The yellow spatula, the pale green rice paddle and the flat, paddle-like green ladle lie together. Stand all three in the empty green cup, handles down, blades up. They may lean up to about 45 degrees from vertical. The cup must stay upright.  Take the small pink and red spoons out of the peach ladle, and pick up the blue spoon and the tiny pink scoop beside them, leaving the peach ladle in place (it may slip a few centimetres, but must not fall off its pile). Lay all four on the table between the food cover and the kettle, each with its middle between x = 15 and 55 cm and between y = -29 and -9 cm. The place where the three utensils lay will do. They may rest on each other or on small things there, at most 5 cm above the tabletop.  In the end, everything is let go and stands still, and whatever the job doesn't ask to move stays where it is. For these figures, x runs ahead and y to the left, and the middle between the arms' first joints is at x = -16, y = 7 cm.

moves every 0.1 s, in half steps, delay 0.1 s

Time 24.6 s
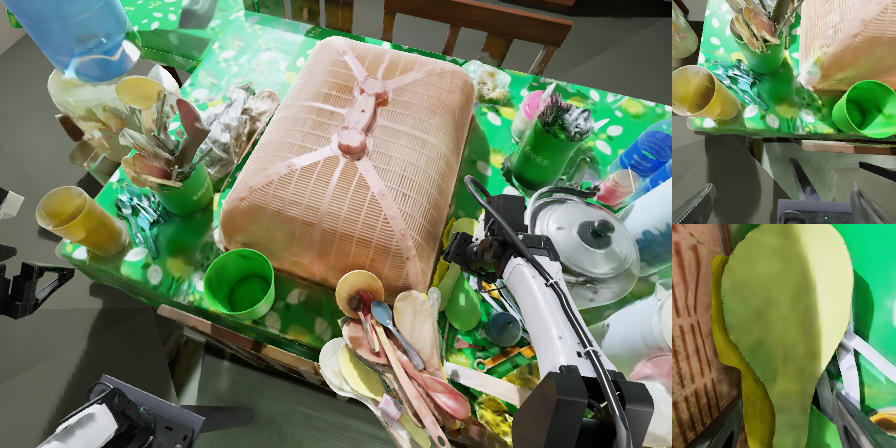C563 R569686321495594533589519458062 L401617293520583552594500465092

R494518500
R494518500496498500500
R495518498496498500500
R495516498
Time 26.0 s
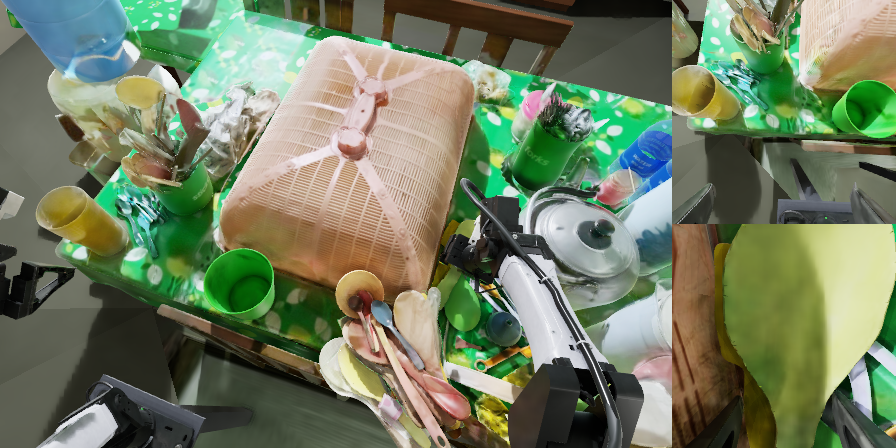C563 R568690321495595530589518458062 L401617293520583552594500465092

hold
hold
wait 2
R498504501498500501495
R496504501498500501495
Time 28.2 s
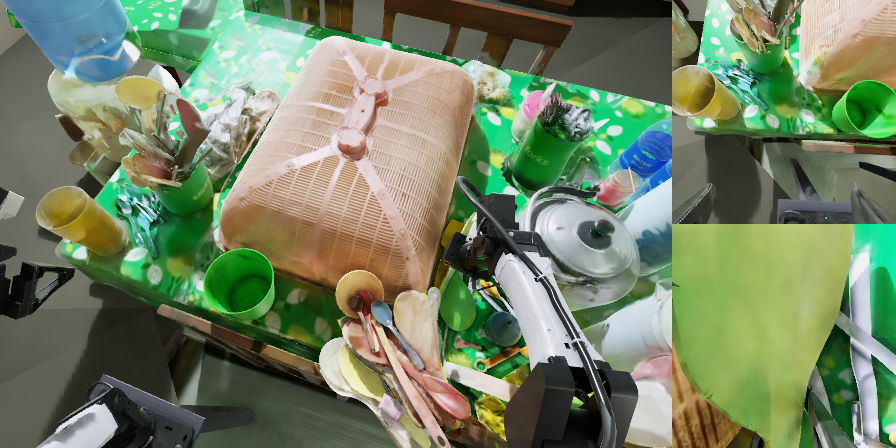C563 R567689322495595530589517459026 L401617293520583552594500465092

R497508497498502501494
R498510494498502501494
R500510496498502501494
R500510496498502501494
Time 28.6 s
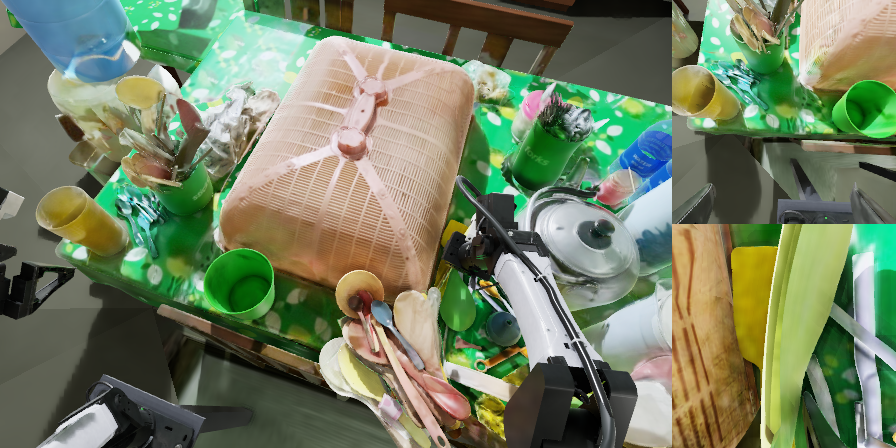C563 R567689322495595530589518459019 L401617293520583552594500465092

R500510494498500501494
R500510494498500501494
R500512494498500501494
R499512492496498501495
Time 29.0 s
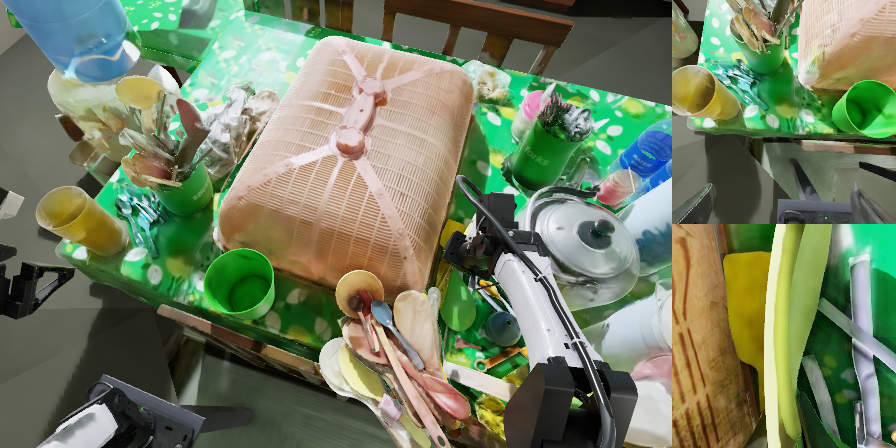C563 R567689322495595531589518458012 L401617293520583552594500465092

R499512492496498501495
R497512493496498501495
R497512493496498501495
R497512493496498501495
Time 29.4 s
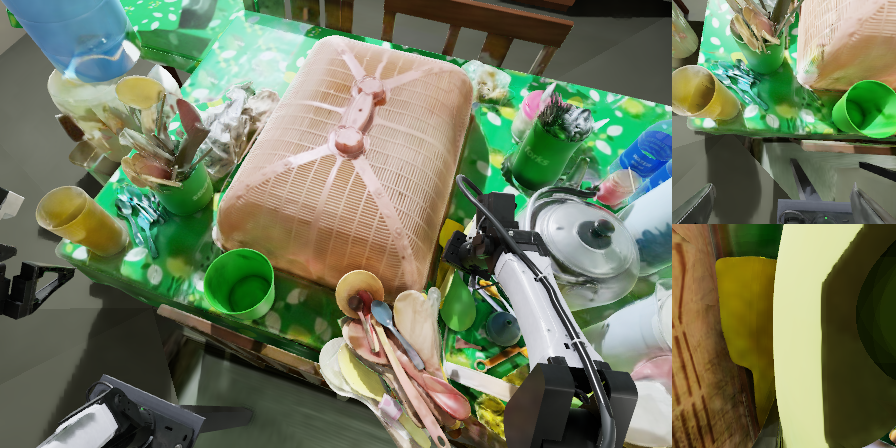C563 R567689322496595531589518458006 L401617293520583552594500465092

R497512493496498501495
R497514493496498501507
R497512493
R497512493
R497512493
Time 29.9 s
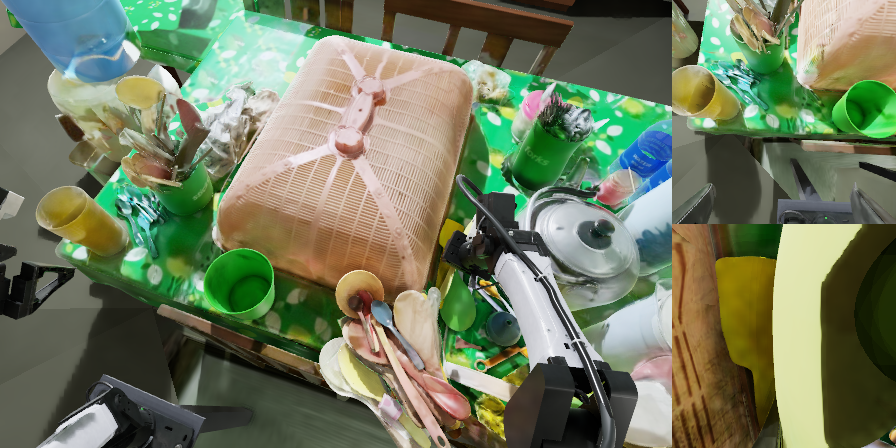C563 R567689322496595531589517458006 L401617293520583552594500465092

R497512493
R497512493
R497512493
R497512493
R497512493
R497512493
R497512493
R497512493
R497512493
R498504494499498503500
R497496497501498502500
R497476499504498500500
R498458501508498499500
R497434503513494495500
R496412506516488492500
R497384510519482484500
R497356514525476475500
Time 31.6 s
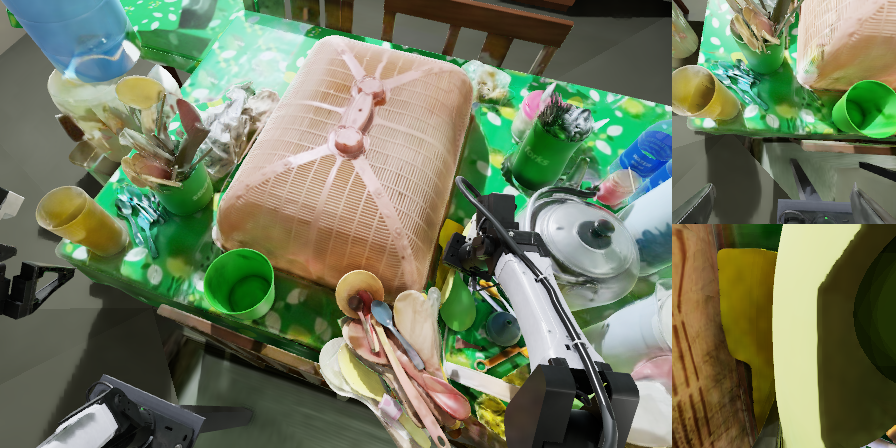C563 R567689320496596529591516462006 L401617293520583552594500465092

R499358526528482478500
R502336532535480475500
R511354532533490481500
R517338528535488475500
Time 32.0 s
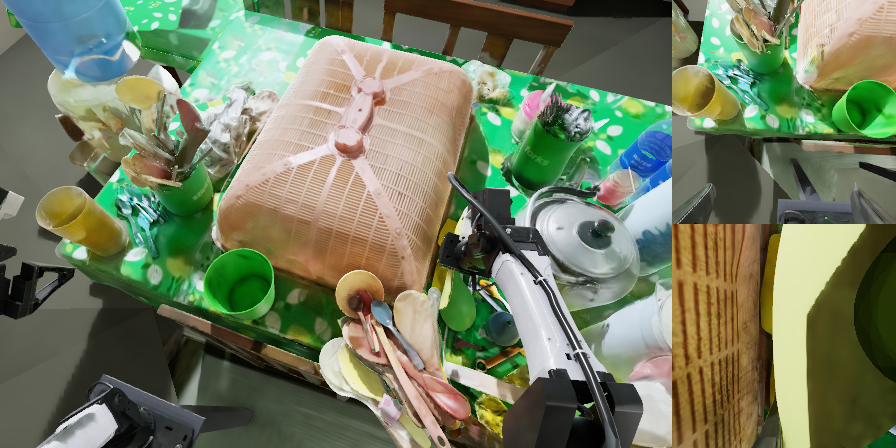C563 R563682319496596529596511475006 L401617293520583552594500465092

R520354529532492479500
R512334519538488477500
R512352519536494482500
R506334510539490478500
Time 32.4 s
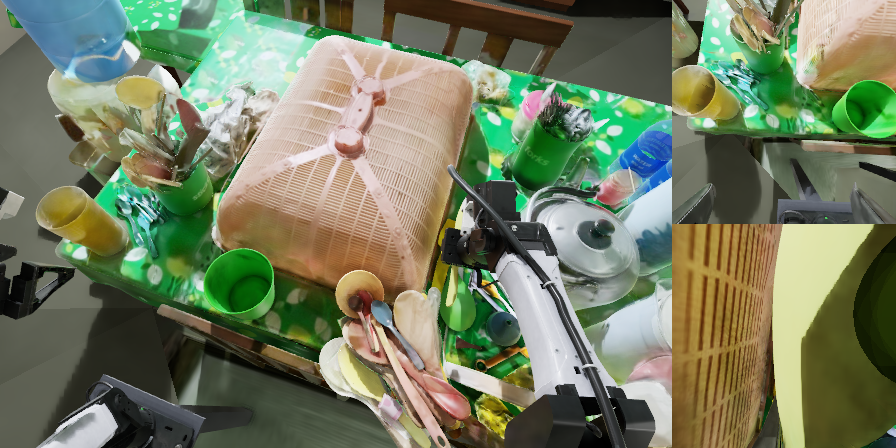C563 R563673320499594534598507484006 L401617293520583552594500465092

R499326496543488479500
R500352496537492484500
R494344485539492485500
R486338475544492487500
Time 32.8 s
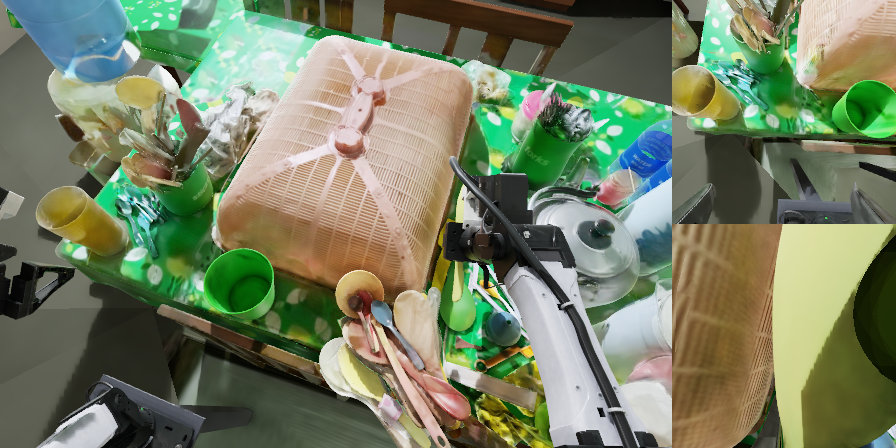C563 R560659320500589545600503494006 L401617293520583552594500465092

R472326462549490489500
R483346472542494492500
R474350472542494497500
R462362468542492498500
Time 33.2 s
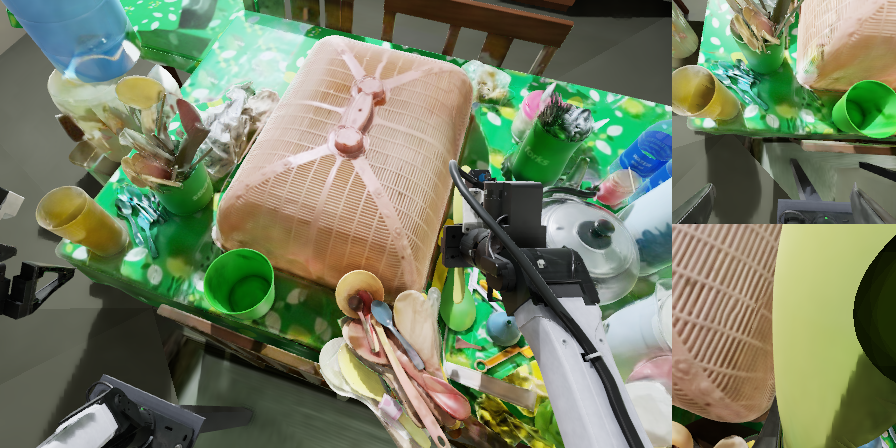C563 R554644316498581559600501502006 L401617293520583552594500465092

R438364462542488498500
R423356462545486500500
R426368469541488501500
R432388475535490501500
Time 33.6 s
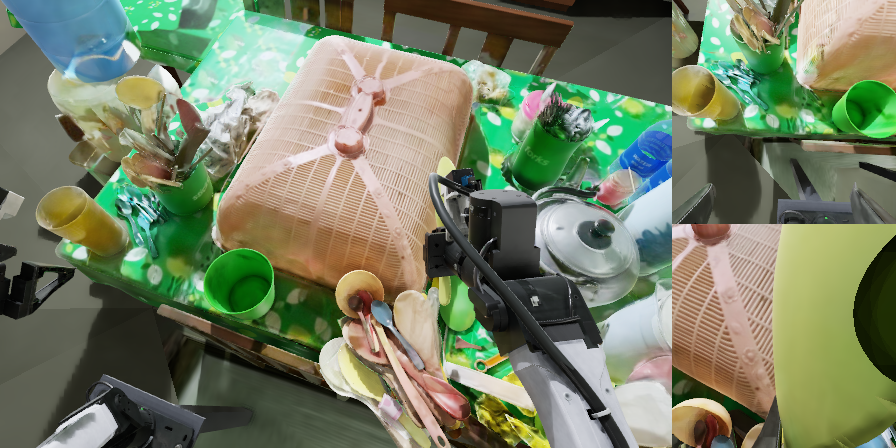C563 R541632311491572569599500514006 L401617293520583552594500465092

R445406481530494501500
R444416483529496502500
R443416486529496502500
R441414487529496502500
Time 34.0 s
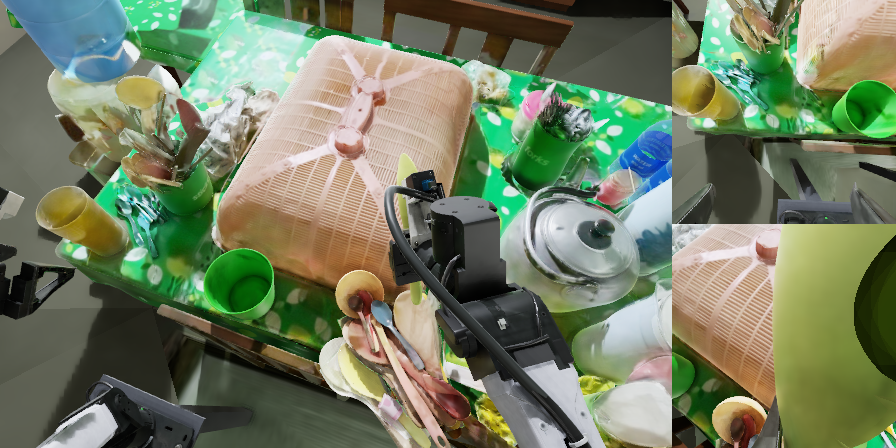C563 R526628310482567572597499525006 L401617293520583552594500465092

R440418489529498502500
R440422494527498502500
R439428498525498503500
R465434503523502504500
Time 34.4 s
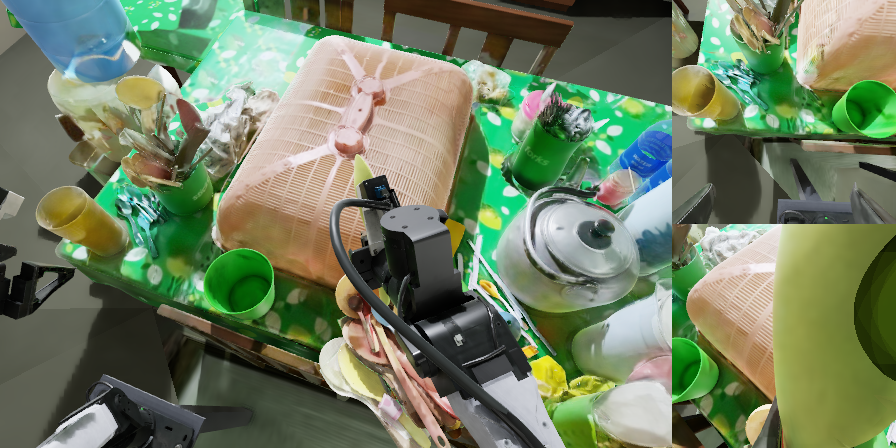C563 R512626308475562574594497534006 L401617293520583552594500465092

R461436509523502504500
R453432512523502504500
R435430510523498504500
R456426513524502506500
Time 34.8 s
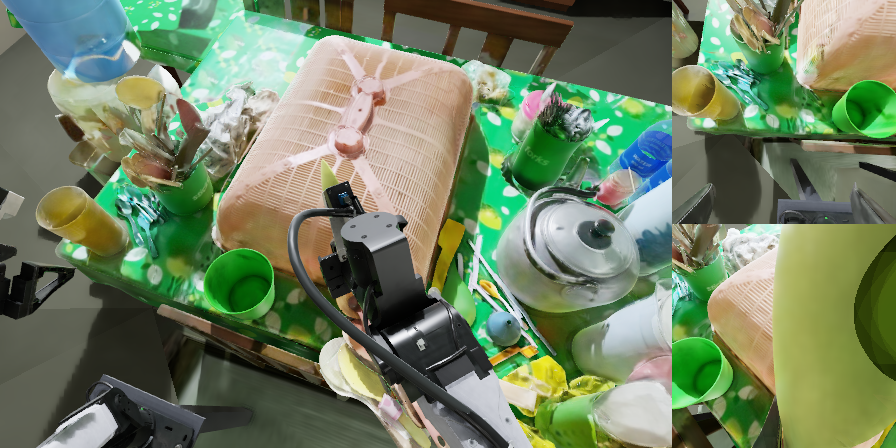C563 R501627307471561574591495540006 L401617293520583552594500465092

R456420513524502508500
R453416516526500507500
R435416515526498507500
R453422512524500506500
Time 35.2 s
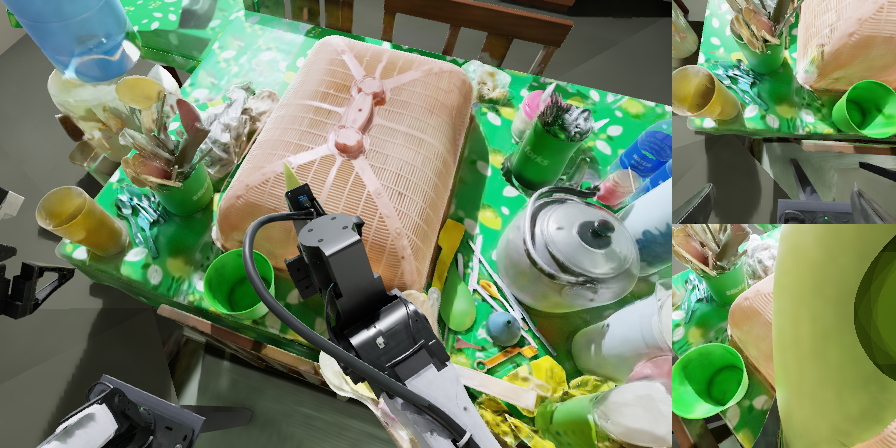C563 R489627307466559573588493546006 L401617293520583552594500465092

R454424514524500508500
R450420515524500508500
R435418515525498509500
R455422511523500508500
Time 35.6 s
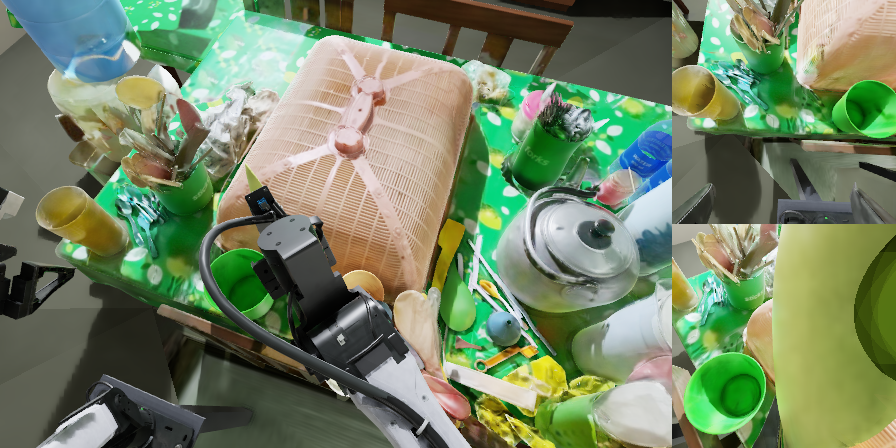C563 R477627308461557573585491552006 L401617293520583552594500465092

R458428512523500508500
R453428516523500510500
R448428516523498510500
R444442511521496509500
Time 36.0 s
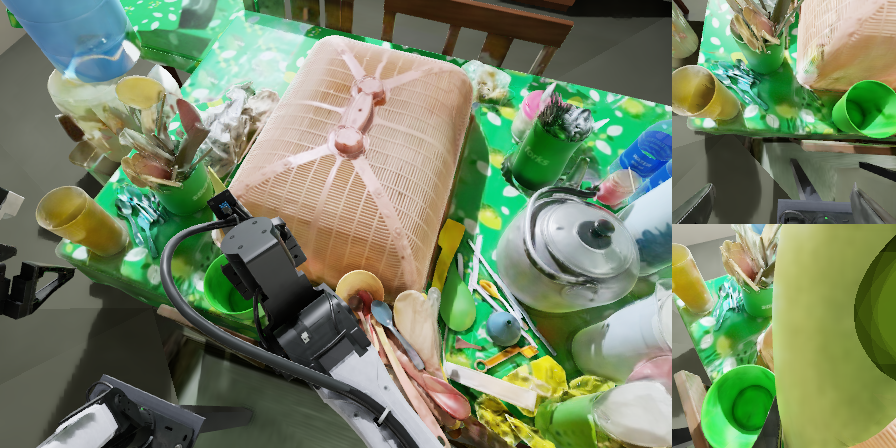C563 R466628308456554572581489558006 L401617293520583552594500465092

R451446511520496512500
R462442513518498512500
R472444511516500513500
R478442511516500513500
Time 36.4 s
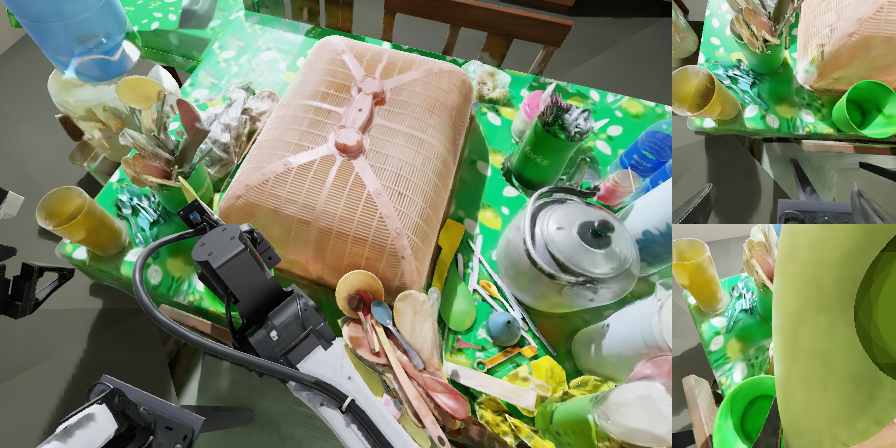C563 R457633308453554570577487562006 L401617293520583552594500465092

R482442509516500513500
R486444508514500514500
R488444507514500514500
R494444507511502513500
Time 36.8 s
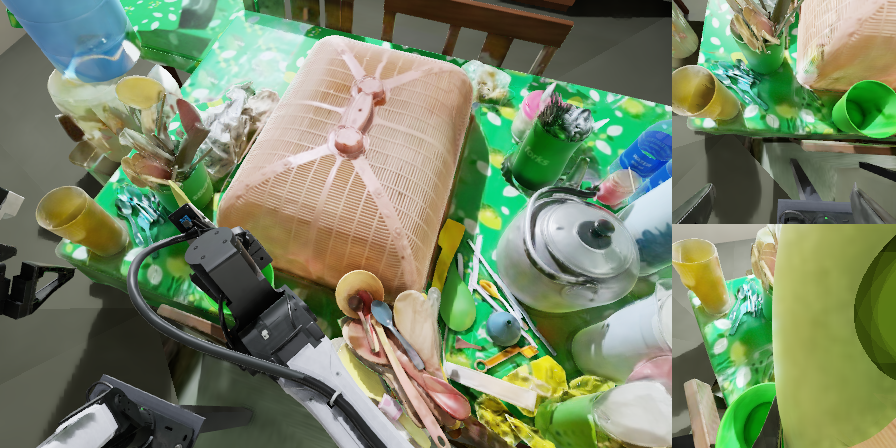C563 R453634309450552570575486564006 L401617293520583552594500465092

R496452506511502511500
R493456505510502509500
R493458505510502509500
R493460505508502510500
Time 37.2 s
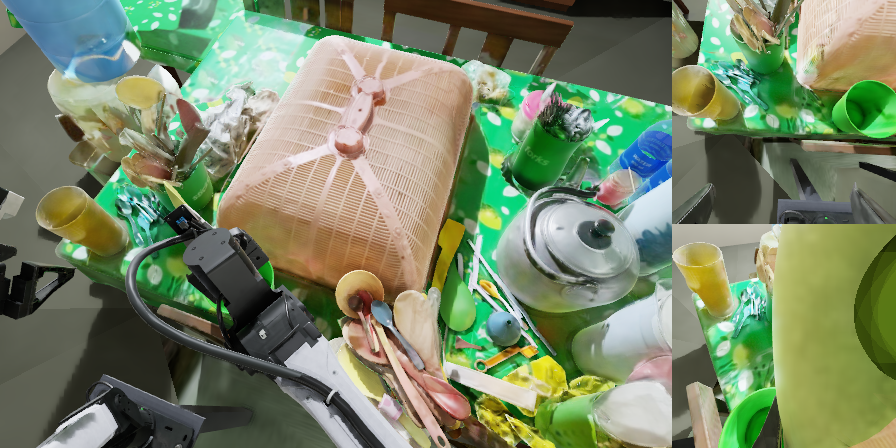C563 R451635309449551569574486566006 L401617293520583552594500465092

R498454505509504512500
R503450507509504512500
R505446507509506512500
R507448506508506510500
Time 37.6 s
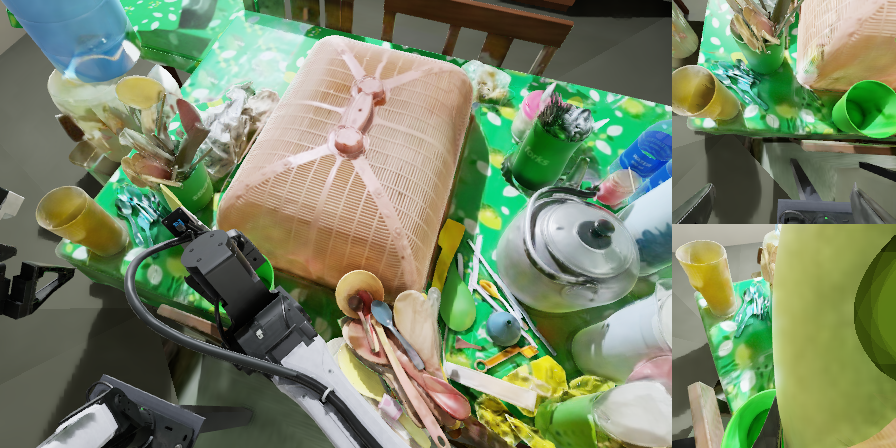C563 R450636309447551568573486567006 L401617293520583552594500465092

R507448506508506510500
R507448506508506510500
R507448506508506510500
R507448506508506510500
R507448506508506510500
R507450506508506510500
R507450506508506510500
R506454504507504508500
R506456504507504508500
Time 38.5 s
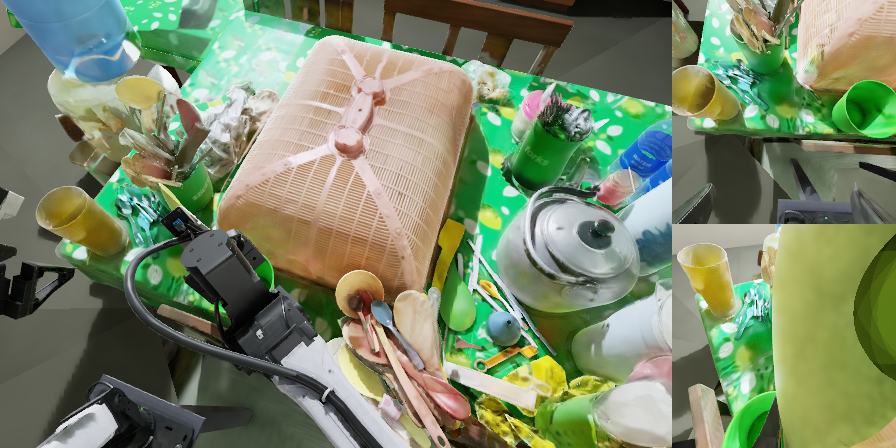C563 R450635309447550569573486567006 L401617293520583552594500465092

R505456502506504509500
R507456502506504509500
R507458502506504509500
R507458502506504509500
R507460502505504507500
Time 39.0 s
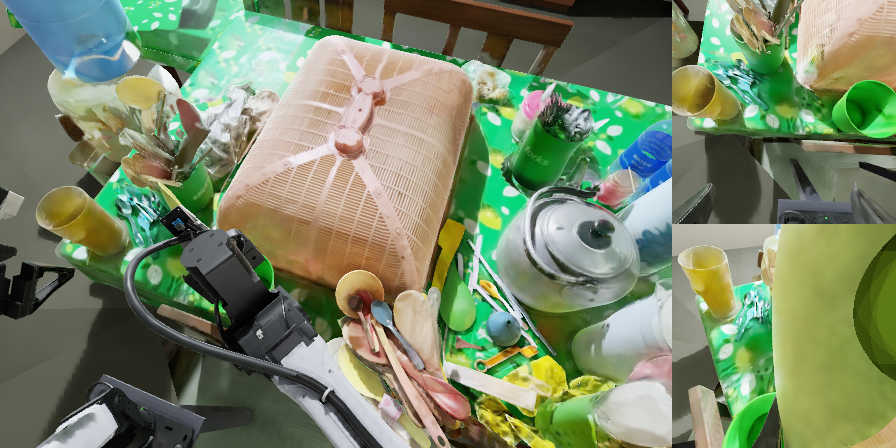C563 R449635309447549569573486566006 L401617293520583552594500465092

R507460502505504507500
R507460502505504507500
R507460502505504507500
R507460502505504507500
R507460502505504507500
R507460502505504507500
R507460502505504507500
R507460502505504507500
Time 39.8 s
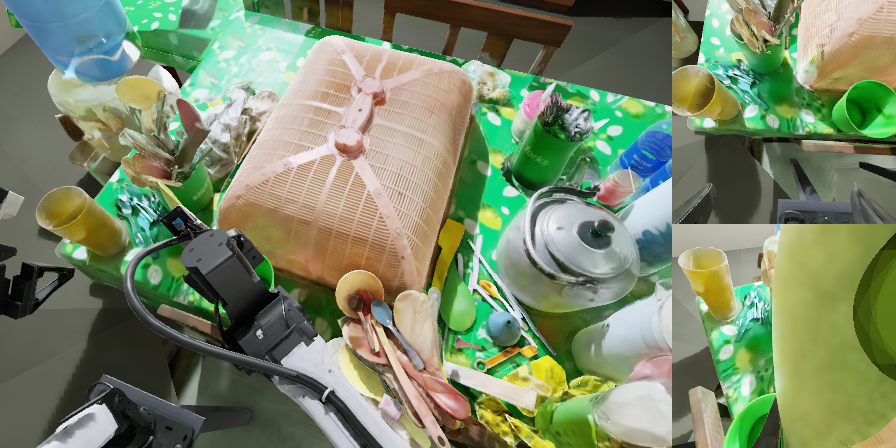C563 R449635309447549569574486566006 L401617293520583552594500465092

R507464502504504505500
R506470500504502505500
R506476500
R506482500
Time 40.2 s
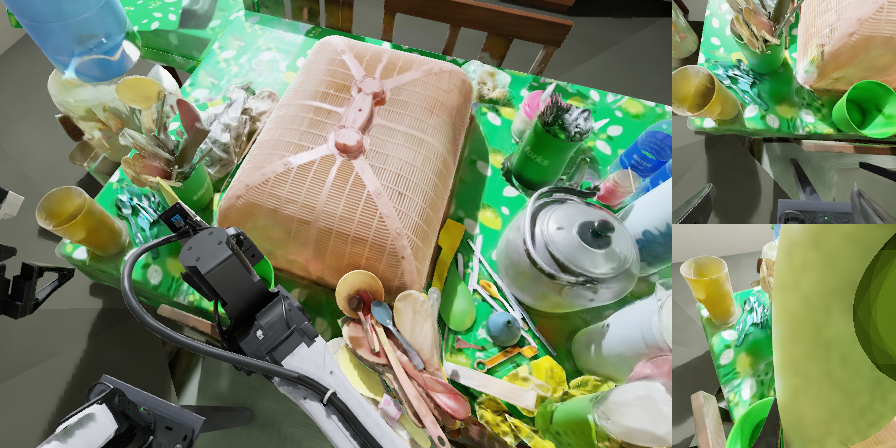C563 R449632309446547570575487565006 L401617293520583552594500465092

R506484500
R506484500
R506484500
R506484500
R506484500
R506484500
R506486500
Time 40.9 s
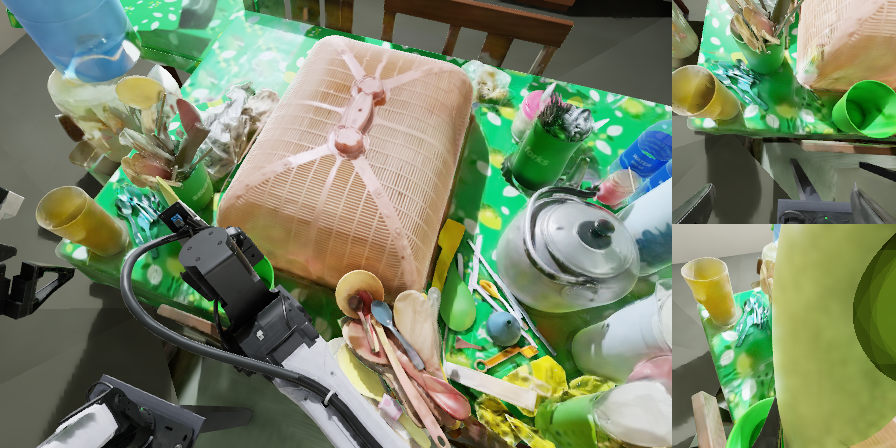C563 R449631309446547570575487565006 L401617293520583552594500465092

R504494500
R503502503
R503508501
R501508502
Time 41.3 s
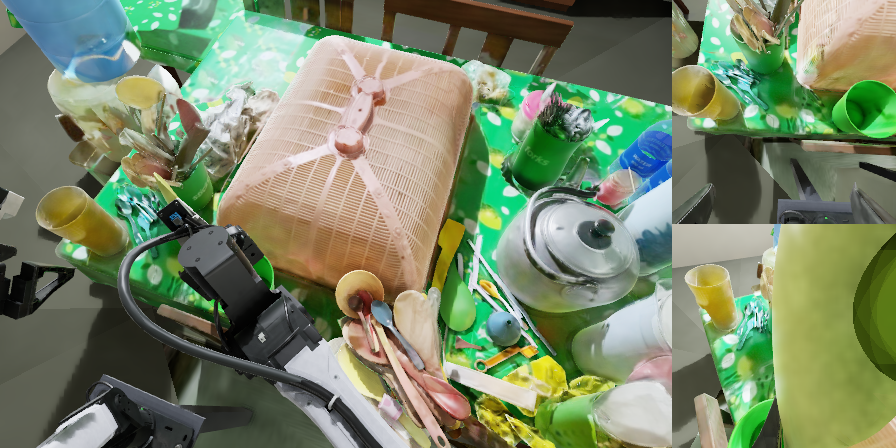C563 R450629309446545571575487565006 L401617293520583552594500465092

R501508502
R499524503
R497540503
R495574504
R493610505493502492500
R496602501492502490500
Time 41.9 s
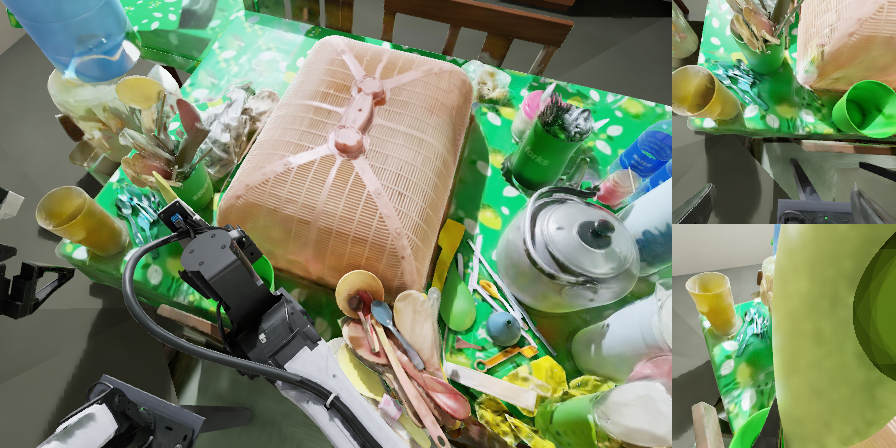C563 R449630310445541572575487565006 L401617293520583552594500465092

R493612503492502490500
R488630503492500490500
R489632500489500489500
R489644498486500486500
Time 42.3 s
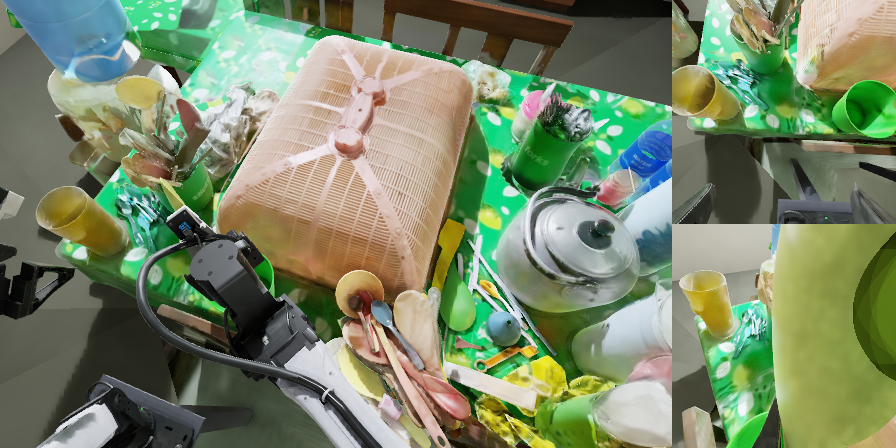C563 R448634311444538574576487564006 L401617293520583552594500465092

R487648499486500486500
R486646497486498486500
R489632494483498485500
R490624491486498486500
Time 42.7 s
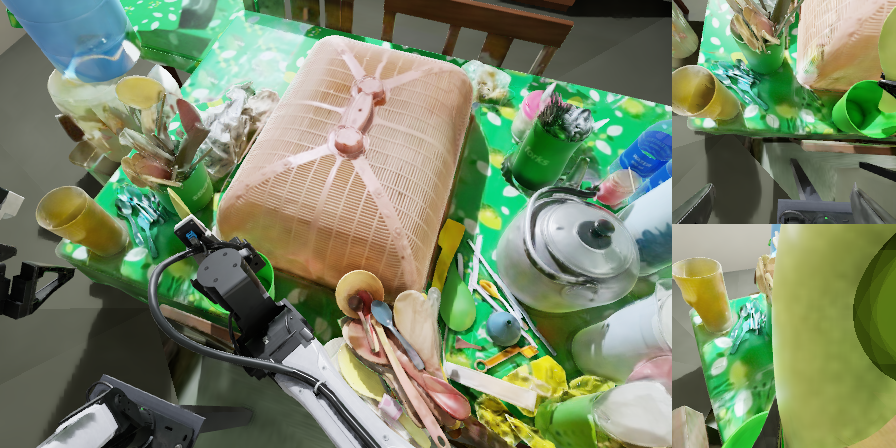C563 R447643312445538574576487563006 L401617293520583552594500465092

R492614490487498488500
R492616490487498488500
R492620490486498486500
R492620490486498486500
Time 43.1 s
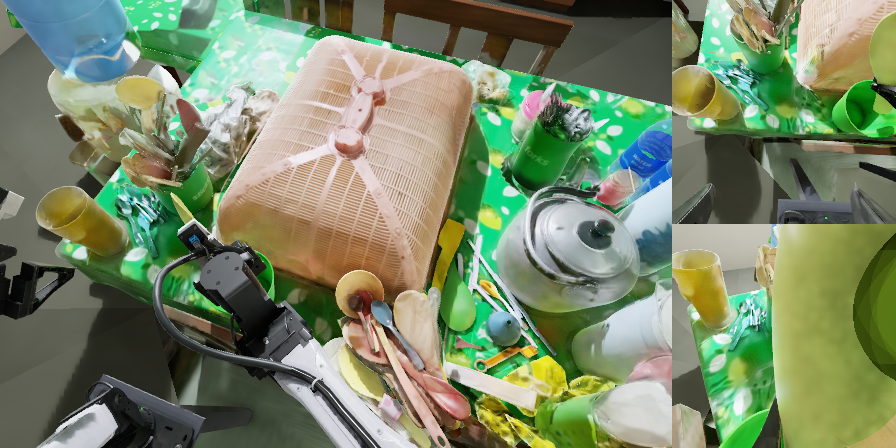C563 R447646312445538574576487563006 L401617293520583552594500465092

R494618490486498486500
R494616490486498486500
R495612487486498486500
R495606487487498488500
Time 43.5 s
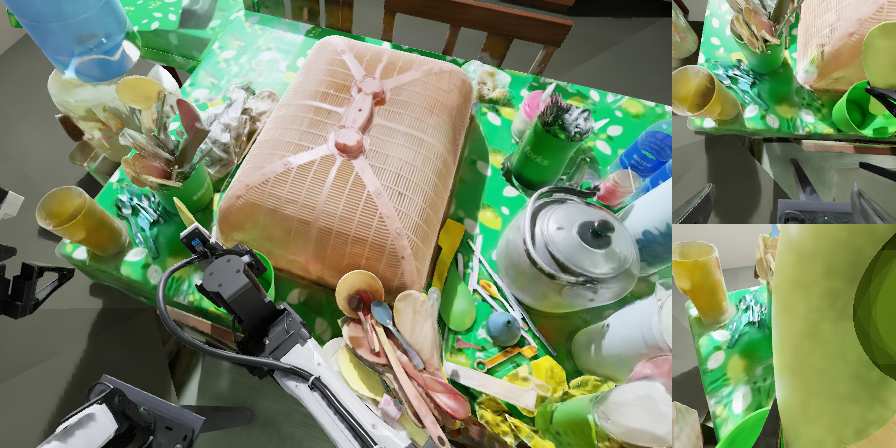C563 R447650312445538574576487564006 L401617293520583552594500465092

R495600487487498488500
R496598489487498488500
R496598489487498488500
R496598489486498486500
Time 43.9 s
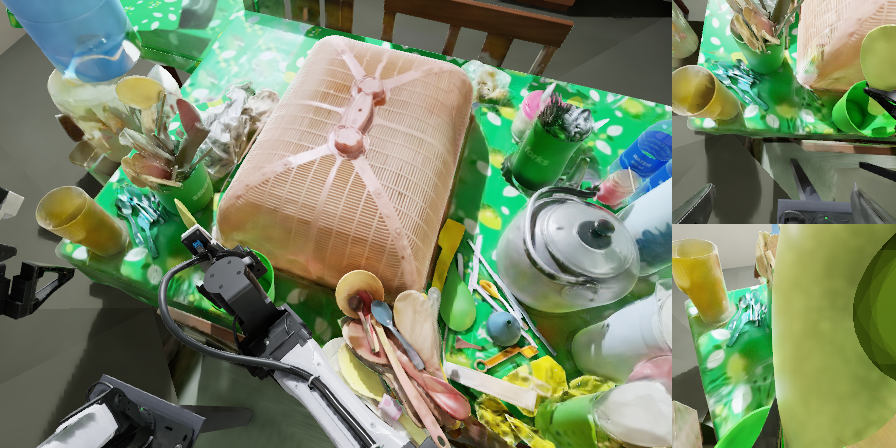C563 R447651312445538574576487564006 L401617293520583552594500465092

R496598489486498486500
R496598489486498486500
R496596489486498486500
R496596489487498488500
R496596489487498488500
R496596489486498486500
R496596489486498486500
R496596489487498488500
R500500500500500500500
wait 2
R500504500
R497510499
R497516499
R497520499497500497500
R499526496
R499534496496500495500
R499536496495500493500
R499536496495500493500
R499536496496500495500
R499536496496500495500
R499536496493500494500
R499536496493500494500
R497536497496500495500
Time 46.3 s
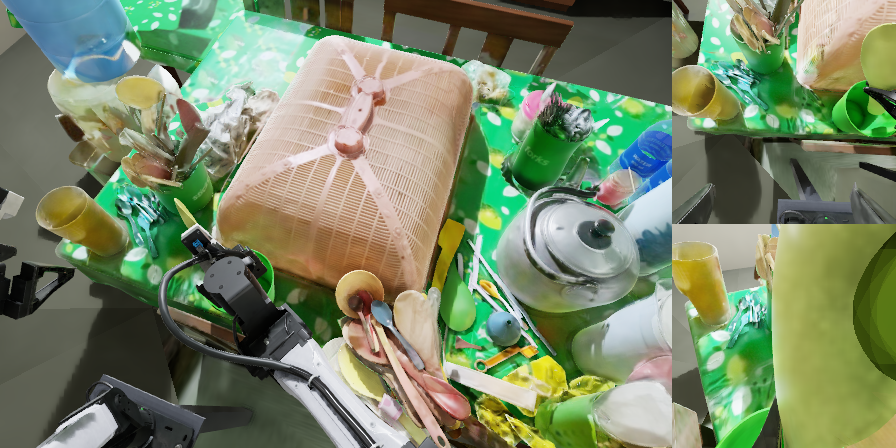C563 R447650312445538574576487563006 L401617293520583552594500465092

R497534497496500495500
R497534497496500495500
R497534497496500495500
R497534497496500495500
R497534497496500495500
R497534497496498495500
R497534497496498495500
R497532497496498495500
R497532497496498495500
R497532497496498495500
R496538495496498495500
R496544495493498494500
R497554493493498492500
R497564493492498490500
R496566491490498491500
R496572491489498489500
R496574491489498489500
